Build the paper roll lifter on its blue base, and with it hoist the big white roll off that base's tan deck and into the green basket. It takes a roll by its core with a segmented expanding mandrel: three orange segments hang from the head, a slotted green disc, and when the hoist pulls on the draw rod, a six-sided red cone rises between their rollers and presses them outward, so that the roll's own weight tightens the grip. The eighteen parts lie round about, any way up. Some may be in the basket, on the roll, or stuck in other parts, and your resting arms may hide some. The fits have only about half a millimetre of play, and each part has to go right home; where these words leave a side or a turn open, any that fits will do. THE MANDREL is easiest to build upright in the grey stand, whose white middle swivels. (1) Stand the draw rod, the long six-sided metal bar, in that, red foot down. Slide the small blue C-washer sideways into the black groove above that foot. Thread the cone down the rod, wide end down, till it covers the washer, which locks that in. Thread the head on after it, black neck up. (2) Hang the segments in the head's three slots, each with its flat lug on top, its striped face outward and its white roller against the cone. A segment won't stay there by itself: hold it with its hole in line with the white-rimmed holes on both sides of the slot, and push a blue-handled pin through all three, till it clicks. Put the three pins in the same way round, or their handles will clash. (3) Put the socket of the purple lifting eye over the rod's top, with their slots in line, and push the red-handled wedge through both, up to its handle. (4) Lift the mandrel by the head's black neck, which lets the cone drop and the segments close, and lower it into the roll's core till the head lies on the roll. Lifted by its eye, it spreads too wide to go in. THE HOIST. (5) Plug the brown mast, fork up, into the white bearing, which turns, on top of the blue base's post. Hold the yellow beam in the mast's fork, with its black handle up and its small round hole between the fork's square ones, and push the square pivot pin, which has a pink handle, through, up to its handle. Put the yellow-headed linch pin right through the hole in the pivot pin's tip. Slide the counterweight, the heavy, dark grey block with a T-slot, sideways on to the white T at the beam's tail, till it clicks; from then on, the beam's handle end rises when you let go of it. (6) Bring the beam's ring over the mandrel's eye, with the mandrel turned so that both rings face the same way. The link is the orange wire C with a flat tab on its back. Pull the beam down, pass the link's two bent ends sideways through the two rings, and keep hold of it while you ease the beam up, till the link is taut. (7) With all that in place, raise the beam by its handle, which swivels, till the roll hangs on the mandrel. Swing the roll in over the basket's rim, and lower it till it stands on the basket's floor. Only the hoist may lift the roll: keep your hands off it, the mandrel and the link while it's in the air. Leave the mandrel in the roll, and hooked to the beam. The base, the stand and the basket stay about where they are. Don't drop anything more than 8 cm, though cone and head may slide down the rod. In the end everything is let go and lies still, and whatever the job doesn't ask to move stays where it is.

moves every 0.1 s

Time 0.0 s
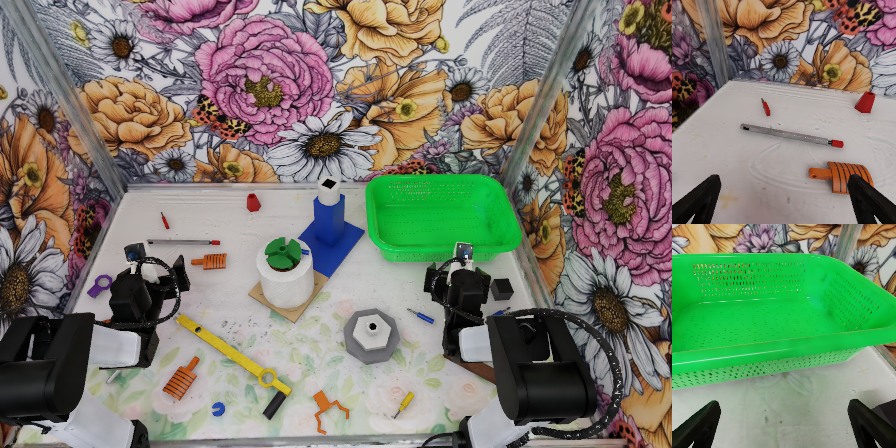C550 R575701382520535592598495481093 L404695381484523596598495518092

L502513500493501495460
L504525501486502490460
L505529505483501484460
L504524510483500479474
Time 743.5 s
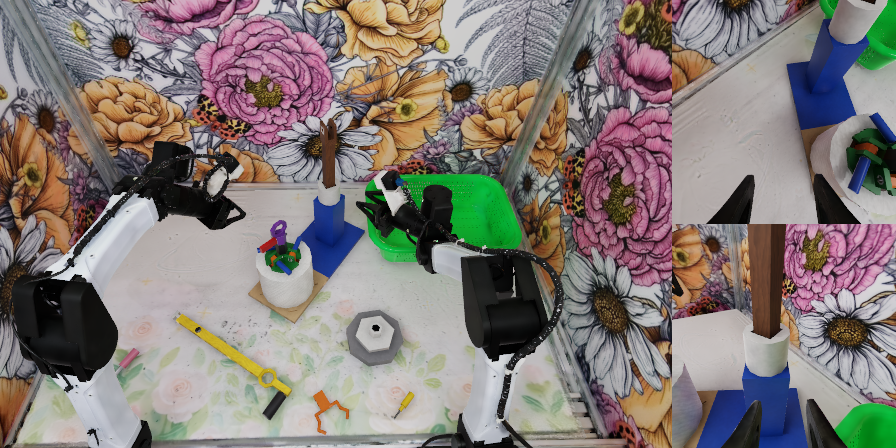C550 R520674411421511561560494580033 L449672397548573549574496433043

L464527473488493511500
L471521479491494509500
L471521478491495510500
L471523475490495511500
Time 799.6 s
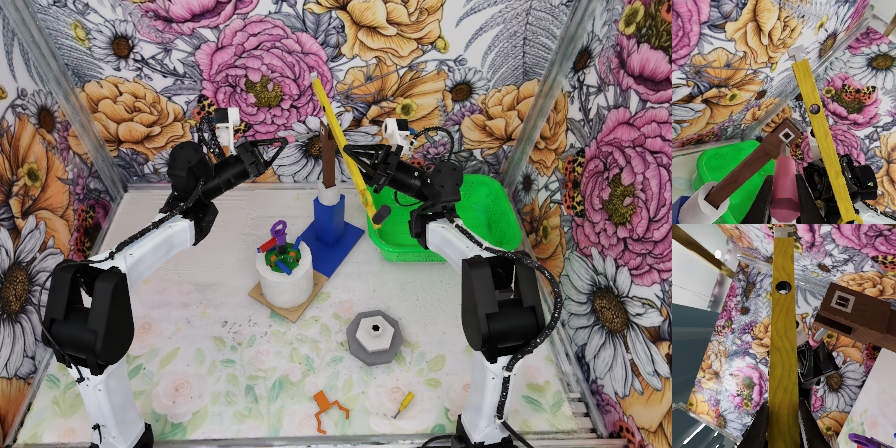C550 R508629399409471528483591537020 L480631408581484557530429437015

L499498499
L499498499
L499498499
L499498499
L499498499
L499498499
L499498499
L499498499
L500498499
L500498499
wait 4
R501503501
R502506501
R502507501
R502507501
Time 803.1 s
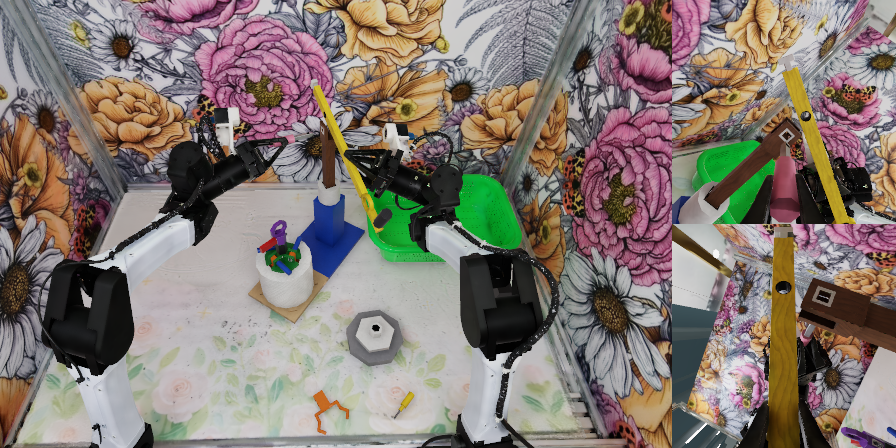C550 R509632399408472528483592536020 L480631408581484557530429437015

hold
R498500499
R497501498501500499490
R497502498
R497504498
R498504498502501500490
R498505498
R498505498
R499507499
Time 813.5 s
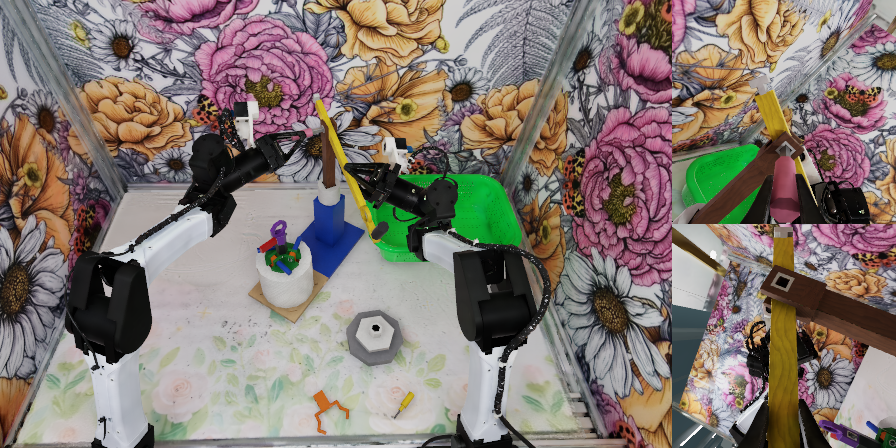C550 R509641400409472529484592537020 L489631413581484557530428437015

L507502502499501500490
L505504502
L502505502498500500490
L501505503
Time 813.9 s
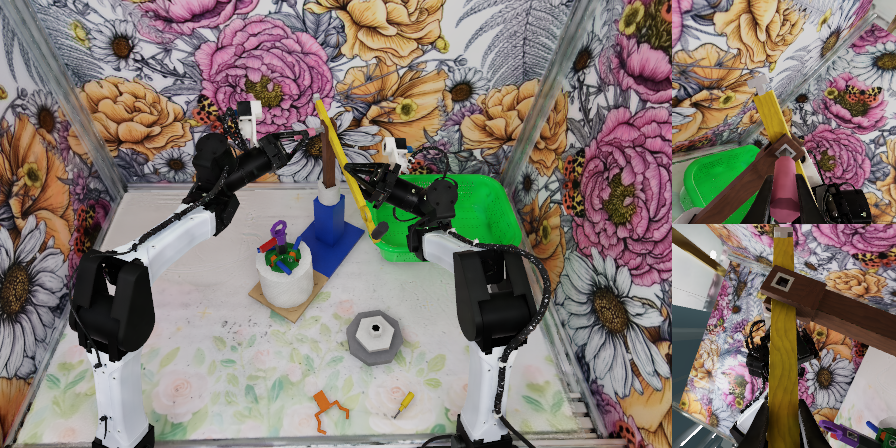C550 R509641400409472529484592537020 L490631414581484557530429437015

L499502502499499500490
L499499502
L499496501501499499490
L500494499
L501493498502500499490
L502492497
L504493496502501499490
L505495496
L505498497500502500490
L505501498
L505503499499501500490
L504506500
L503502500
L502499500500500500490
L502499500
L502499500
L502499500
L502499500
L502499500
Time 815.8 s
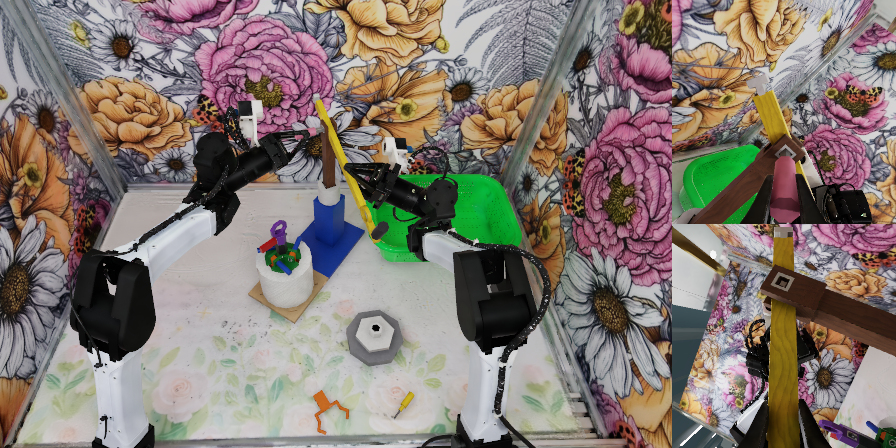C550 R509641400409472529484592537020 L490631414581485557530428437015

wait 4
L501499499
L502500500
L503500500
L504500501
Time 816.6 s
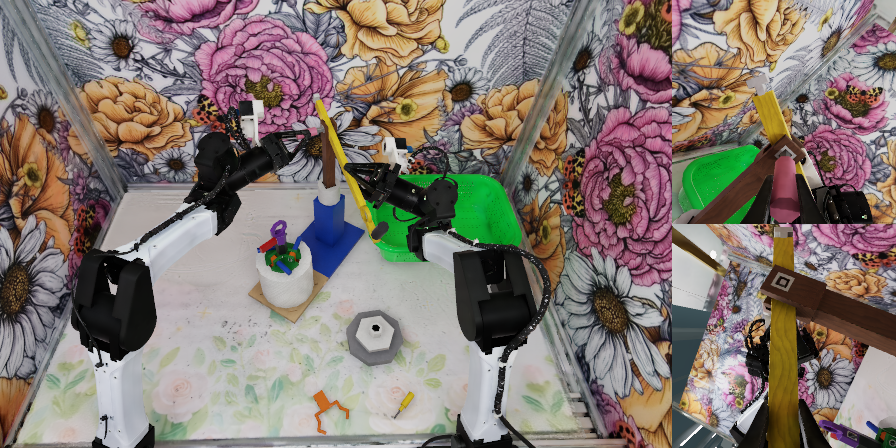C550 R509641400409472529484592537020 L491631414581484557530428437015

L504500501
L504500501
L502500500
hold
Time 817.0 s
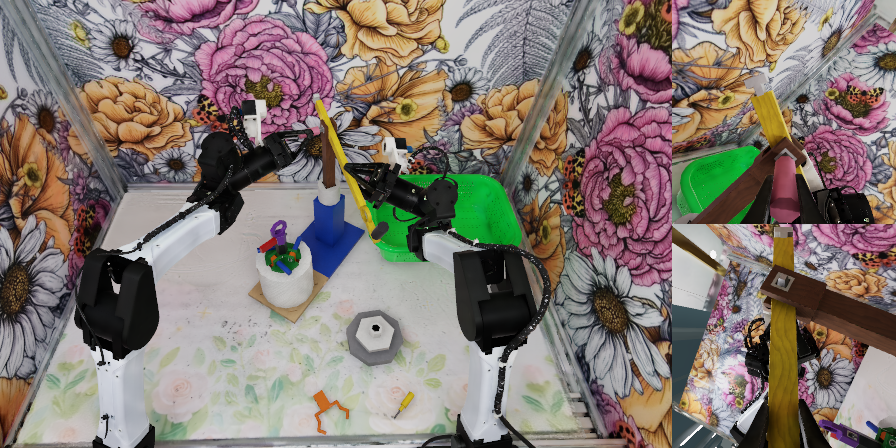C550 R509641399409472529484592537020 L492631415581484557530428437015

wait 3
L502500500
L503500500
L505501500
L505501500
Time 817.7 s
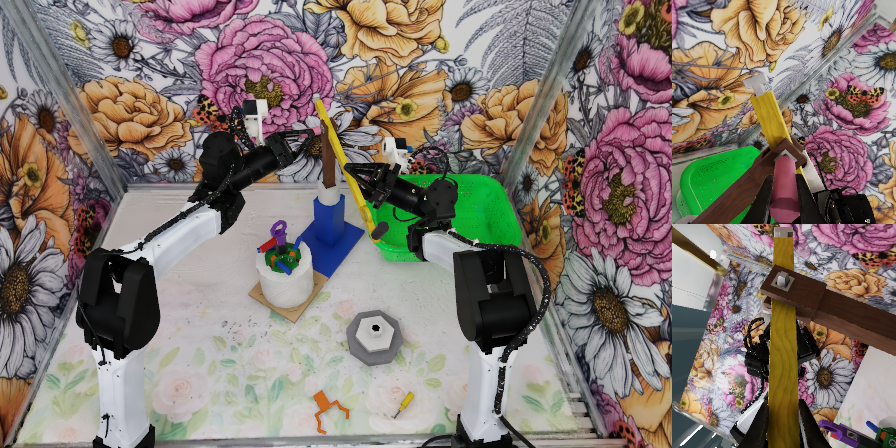C550 R509641399409472529484592537020 L493631415581484557531428437015

L506501500
L507501501500502500490
L506501500
L504501499
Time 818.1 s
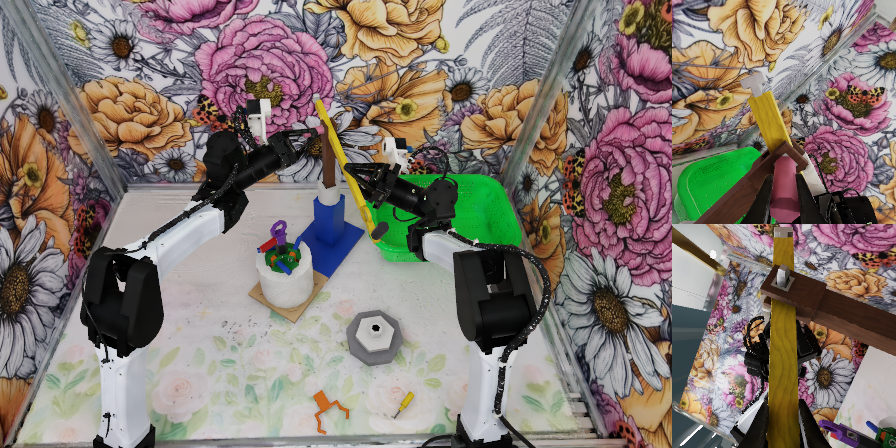C550 R509641399409472529484592537020 L494631416581484557530429437015

L502501498
L501501498
L501501498
L501501498
L501501498
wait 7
R500500499500500500528 L500500500500500500529
R500500500500500500528 L500499500500500500529
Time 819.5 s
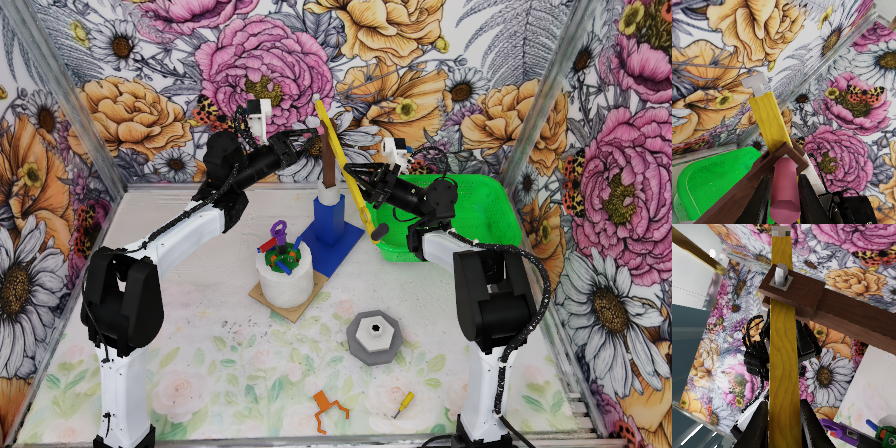C550 R508642399408473528484592536035 L494631415581484556530429437031

R500499500500500501523 L500499500500500500523
R504496503501502502500 L498499502
R507495504502503502500 L496499503
R507495504502503502500 L496499504
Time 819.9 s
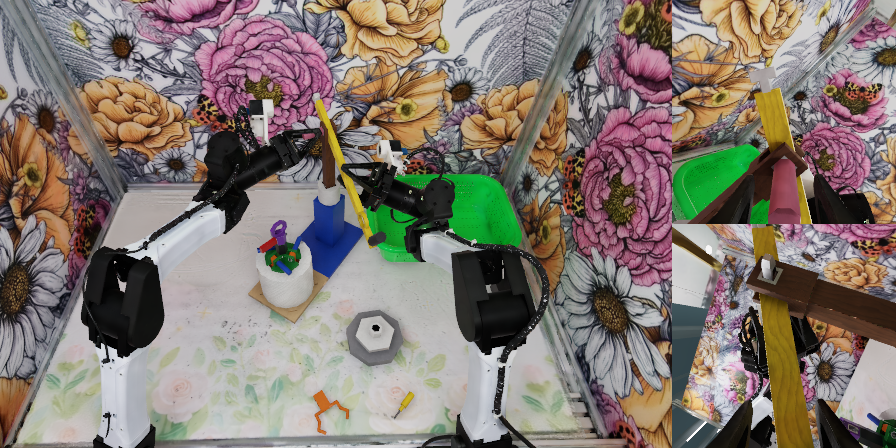C550 R507642398407474527484593534046 L495631415582484555529429436043

R505495503502503502500 L496499504
R504495503502503502500 L496499504
R503496503502503501500 L496499504
R503497503 L497499503
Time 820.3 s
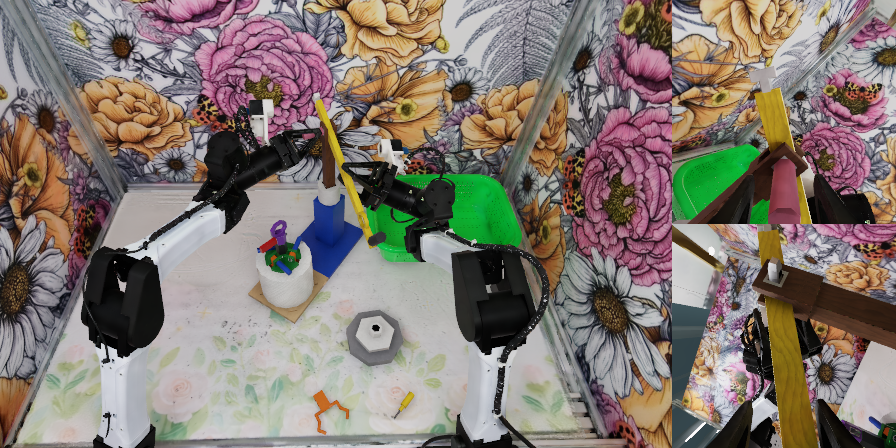C550 R507641398408473527483592535046 L495631415582484555529429436043

R502498502 L497499503
R502498501 L498499502
L498499502
L499499502
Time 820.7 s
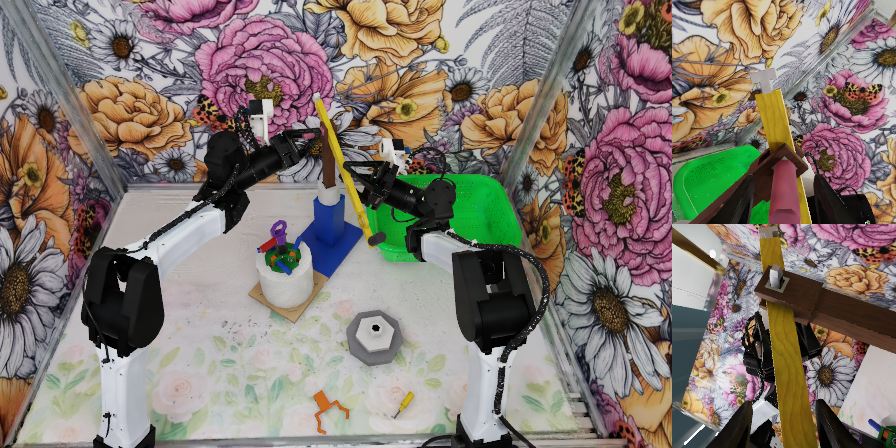C550 R508641399408472529483592536046 L495631415582484555529429436043

hold
hold
L500503501
L500503500
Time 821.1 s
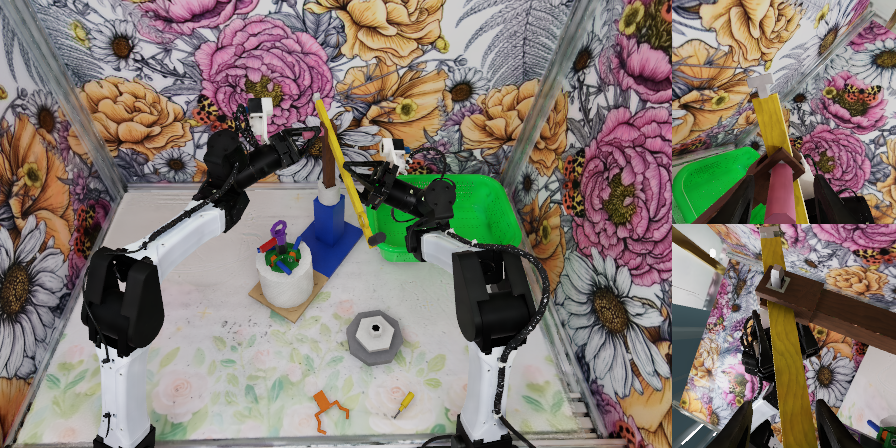C550 R508641399408472529484592536046 L495630415582483555529429436043

L500503500
R507501497501499500500 L500508501498500500500
R515502495503499501500 L500512501496500500500
R518506494503499500500 L500512501496500500500
R516511492 L500512501496500501500
